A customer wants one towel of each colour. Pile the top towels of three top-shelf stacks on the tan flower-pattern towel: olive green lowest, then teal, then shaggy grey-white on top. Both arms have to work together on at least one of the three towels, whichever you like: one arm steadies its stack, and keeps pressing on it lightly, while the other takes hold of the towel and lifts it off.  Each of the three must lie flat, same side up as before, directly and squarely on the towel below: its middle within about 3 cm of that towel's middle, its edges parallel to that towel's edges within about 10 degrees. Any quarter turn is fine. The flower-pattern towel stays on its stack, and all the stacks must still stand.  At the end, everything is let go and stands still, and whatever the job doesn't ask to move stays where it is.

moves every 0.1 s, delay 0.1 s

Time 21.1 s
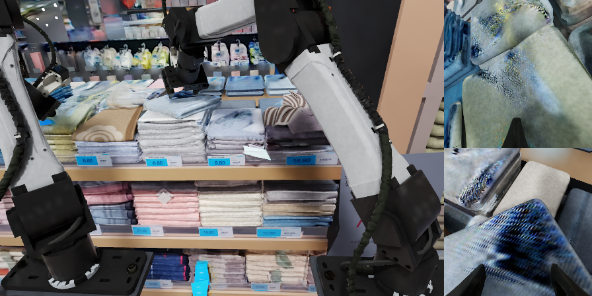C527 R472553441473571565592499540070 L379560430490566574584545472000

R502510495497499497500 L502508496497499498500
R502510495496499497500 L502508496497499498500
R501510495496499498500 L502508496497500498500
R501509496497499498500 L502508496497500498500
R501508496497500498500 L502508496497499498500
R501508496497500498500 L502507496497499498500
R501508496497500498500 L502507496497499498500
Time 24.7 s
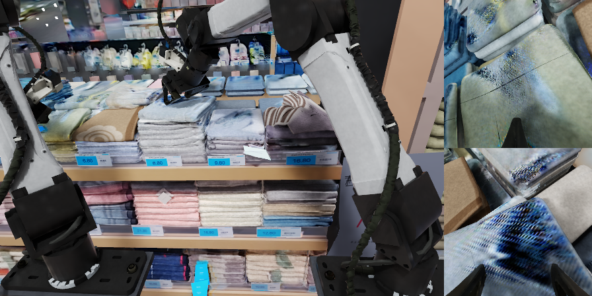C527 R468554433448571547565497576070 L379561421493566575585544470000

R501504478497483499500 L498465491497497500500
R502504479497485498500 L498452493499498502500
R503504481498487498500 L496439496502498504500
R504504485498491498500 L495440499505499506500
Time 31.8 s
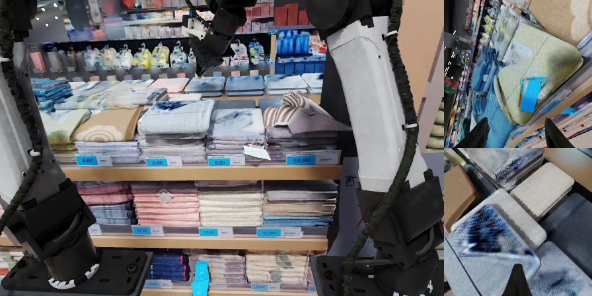C527 R486536429454574550573499568000 L379553394490538592541586469062

R499498501 L500509506513512527500
R500503500 L498495506511508523500
R500504500 L497493505510507520500
R500504500 L498495504509506518500
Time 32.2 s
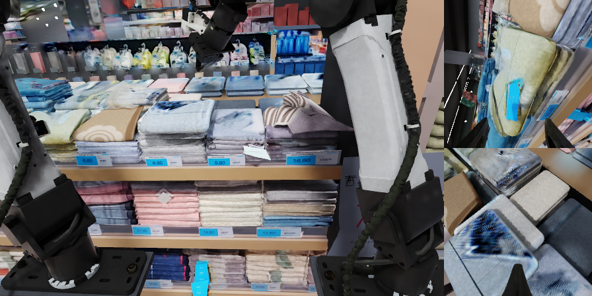C527 R486533429453572551573499568000 L380561396495528596523594474062

R500504500 L500503502507505514500
R500504500 L501504501505504512500
R500504500 L501501501505504512500
R500503500 L500500501505504512500
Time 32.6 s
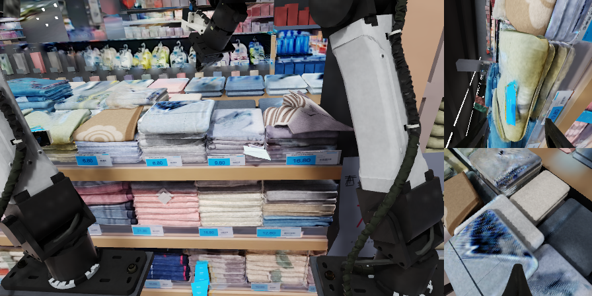C527 R486533429453572551573499568000 L380563397497522597513597478062

R500503500 L500503500505503510500
R500503500 L501504500504503509500
R500503500 L501501500503502508500
R500503500 L500497500503501507500
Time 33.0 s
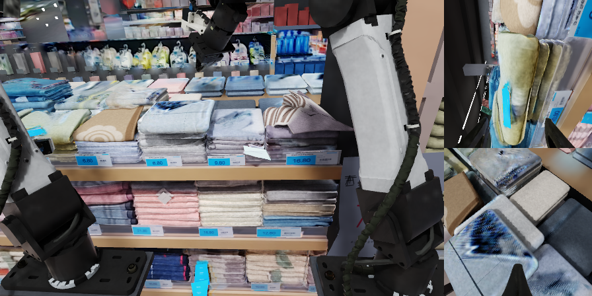C527 R486533429453572551573499568000 L380566397499519598507598481062

R500503500 L500496499502501506500
R500503500 L500498499501500504500
R500503500 L500499498501500503500
R500503500
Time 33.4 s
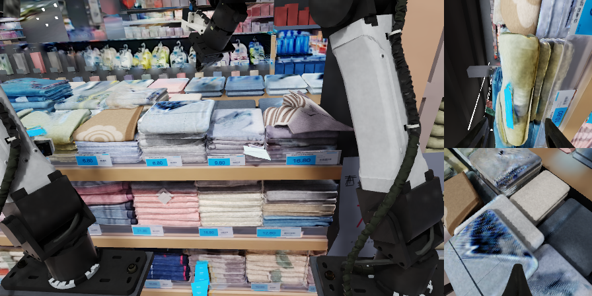C527 R486533429453572551573499568000 L380565397499517599504598483062

R500503500
R500503500
R500503500
R500503500
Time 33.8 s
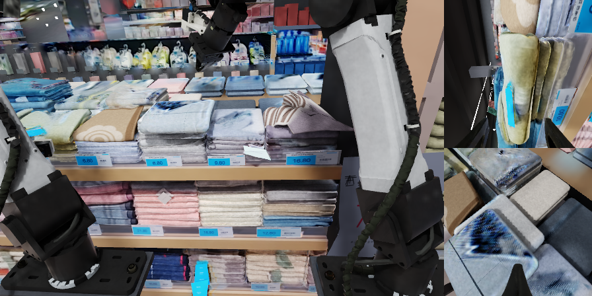C527 R486533429453572551573499568000 L379565397499516599502599484062

R500502500
hold
hold
hold
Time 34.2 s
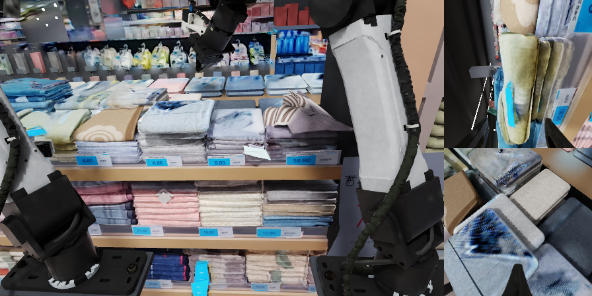C527 R486534429453572551573499568000 L379565397499516599502599484062

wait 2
L500501511
L500502520
L498502525
L496498522
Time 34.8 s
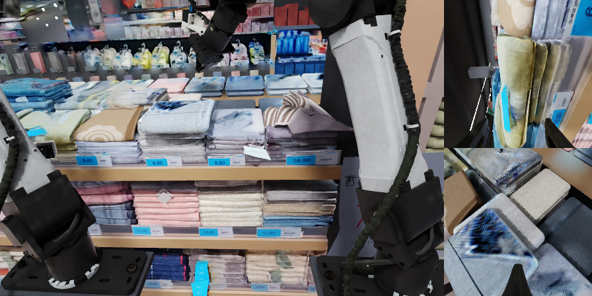C527 R486534429453572551573499568000 L381567399500517599502598483062

L493495519
L492495517501497501500
L494496518
L494495517
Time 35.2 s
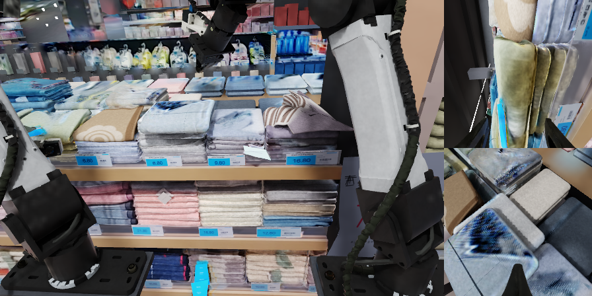C527 R486534429453572551573499568000 L381567404500517598502598483062

L494495515
L494495514
L495496515
L495496514
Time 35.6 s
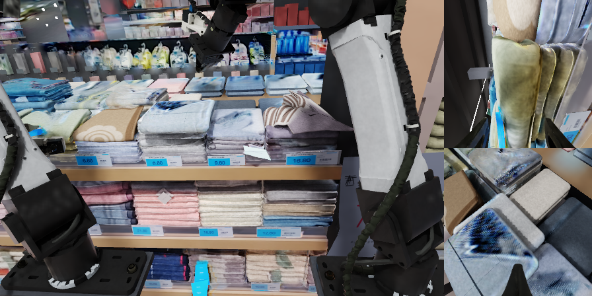C527 R486534429453572551573499568000 L380568407500518598502598482062

L496495511501498500491
L495494508501498500491
L495494507501498500482
L496494507501499500482
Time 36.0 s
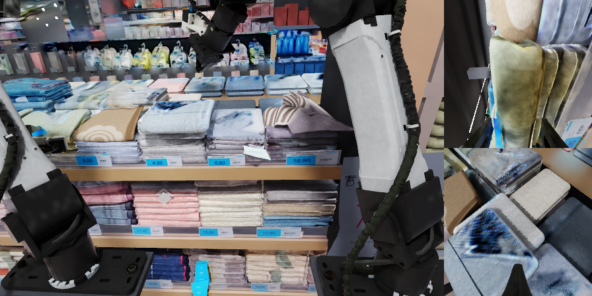C527 R486534429453572551573499568000 L380568408499518598502598482051

L496494506501499501482
L497496505500499500482
L498499503500499499482
L499500502500499499482
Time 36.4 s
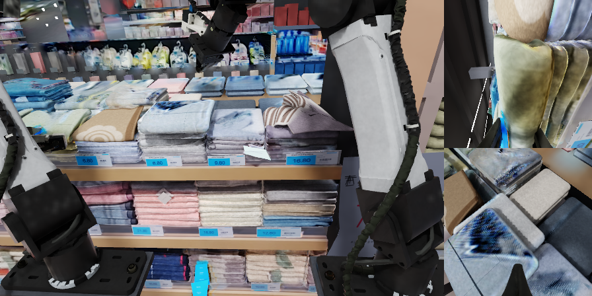C527 R486534429453572551573499568000 L379567410499517599501599483031

L500501500499499499482
L500501500500500500482
L500501499500500500491
L500501499500500500491
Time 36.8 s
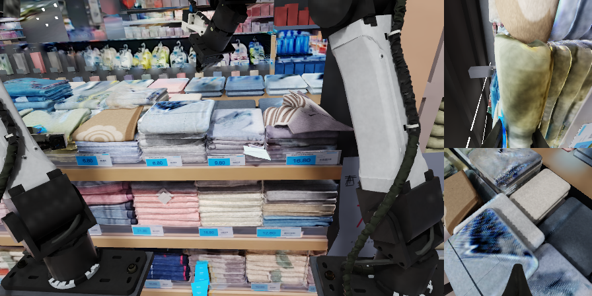C527 R486534429453572551573499568000 L379566410498517599502599483028

L500500499500500500491
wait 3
L502495499501499493490
L503489499503498486490
L505484499504497479490
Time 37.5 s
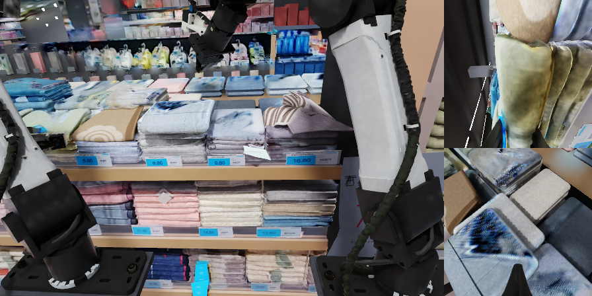C527 R486534429453572551573499568000 L379566410498517599505599484028

L507479499505497476490
L515473498507498480490
L523468499508499485490
L527456500509500495490
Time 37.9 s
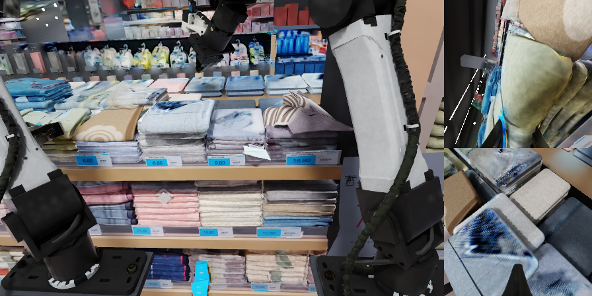C527 R486534429453572551573499568000 L381564409498515599527595486028

L526444501510501503490
L520431502511501514490
L517428502510500519490
L525445504507501518490
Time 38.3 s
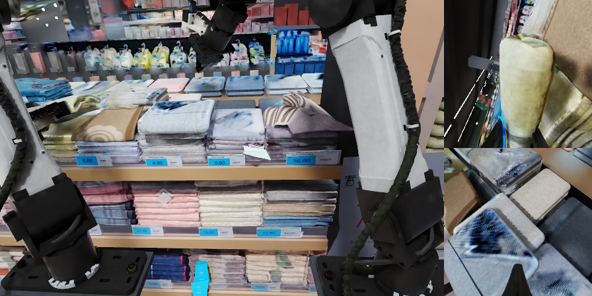C527 R486534429453572551573499568000 L389549410499507600525597494028

L533461505504502516490
L531477505502502512490
L534489503500502509490
L535493503501501509490
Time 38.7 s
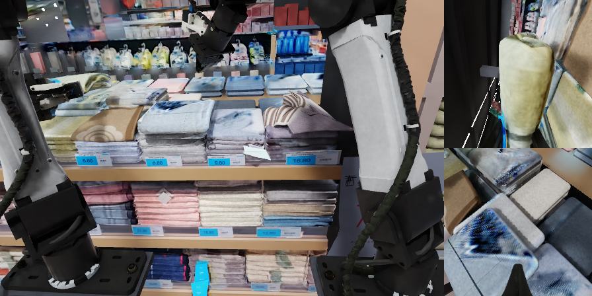C527 R486534429453572551573499568000 L400537412503503600513599497028

L538492503502501509490
L527489502503500509490
L520487501504499509490
L516487501504499508490
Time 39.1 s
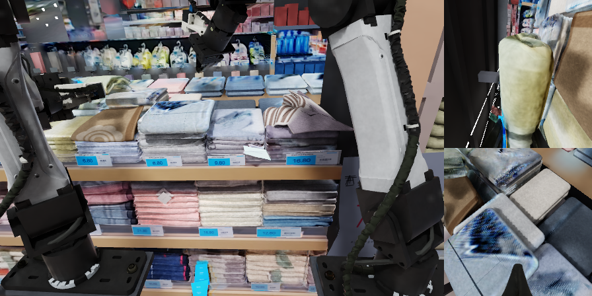C527 R486534429453572551573499568000 L411538414506505600510599495028

L518488500504500508490
L518487500504500507490
L514486499505499507490
L511486499505499507490
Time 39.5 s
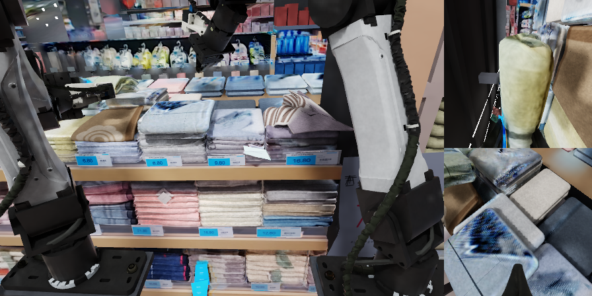C527 R486534429453572551573499568000 L416538415507506600508600494028

L509487499505500507490
L509486499505500507490
L510486498505500507490
L511485498505500506490
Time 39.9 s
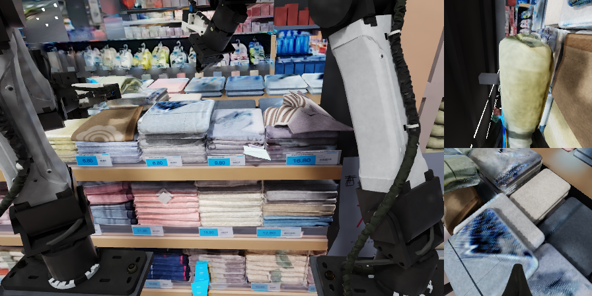C527 R486534429453572551573499568000 L419539415507506600506600493028

L507485498505500506490
L504485498506500505490
L502486497506500505490
L502486497506500505490
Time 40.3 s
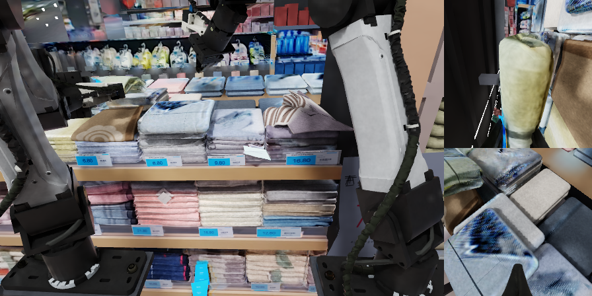C527 R486534429453572551573499568000 L420538415507506600506600493028

L502485497506500505490
L502484498506500505490
L502484498506500505490
L502487499505500504490
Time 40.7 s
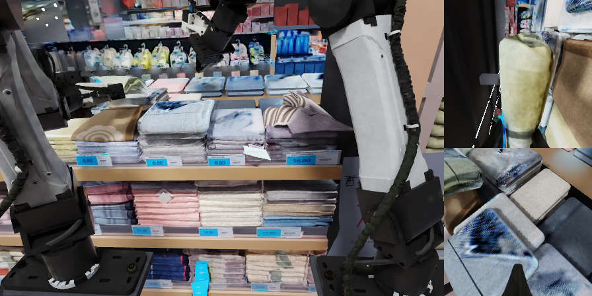C527 R486534429453572551573499568000 L421537415507505600504600494028

L501492499503500503490
L500497500
hold
hold
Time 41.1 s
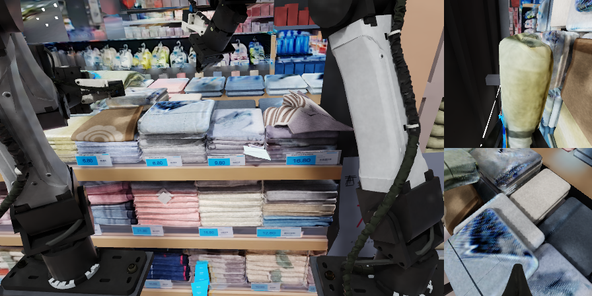C527 R486534429453572551573499568000 L421535415507502600501600498028

hold
hold
L500516499496500500490
L500532497493500500490
L500539497491500500490
